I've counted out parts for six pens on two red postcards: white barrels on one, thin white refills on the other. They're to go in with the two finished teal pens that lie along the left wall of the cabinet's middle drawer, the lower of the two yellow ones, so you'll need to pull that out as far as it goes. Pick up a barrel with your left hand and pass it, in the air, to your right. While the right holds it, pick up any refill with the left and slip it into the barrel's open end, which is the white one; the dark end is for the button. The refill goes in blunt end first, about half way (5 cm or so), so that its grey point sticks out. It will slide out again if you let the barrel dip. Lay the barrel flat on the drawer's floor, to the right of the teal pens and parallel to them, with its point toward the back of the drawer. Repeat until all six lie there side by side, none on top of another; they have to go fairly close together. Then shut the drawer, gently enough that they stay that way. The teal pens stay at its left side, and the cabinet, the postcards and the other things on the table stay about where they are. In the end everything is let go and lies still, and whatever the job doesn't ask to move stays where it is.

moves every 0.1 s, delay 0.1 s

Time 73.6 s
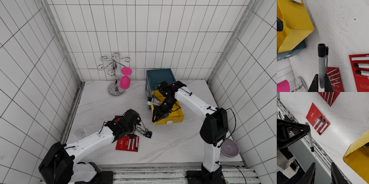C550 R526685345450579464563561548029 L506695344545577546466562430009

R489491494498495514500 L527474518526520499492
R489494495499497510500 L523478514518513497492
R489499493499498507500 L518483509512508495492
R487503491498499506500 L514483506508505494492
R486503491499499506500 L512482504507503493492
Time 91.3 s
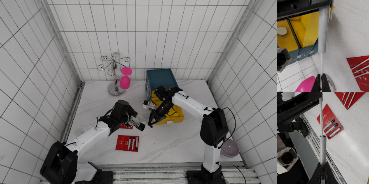C550 R519687341441570460551571549009 L500688360553563557457577453002

L506501496501502501498
L506501496500502501498
L506501496500502501498
L505501497
L506501496501502501498
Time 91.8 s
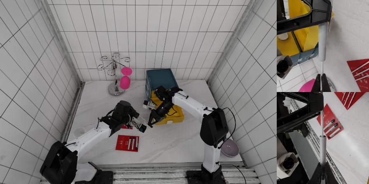C550 R519687341441570460551571549009 L503688358554563555456577455002

L507501496500502501498
L506501496
L506501496500502501498
L506501496
L506501496501502501498
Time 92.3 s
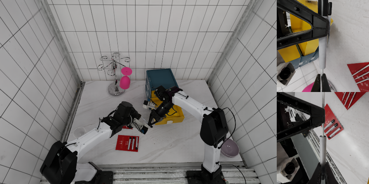C550 R519687341441570460551571549009 L506688356556564553454577456002

L504501498
hold
hold
hold
L500501501501500501514
L500501501501500501513
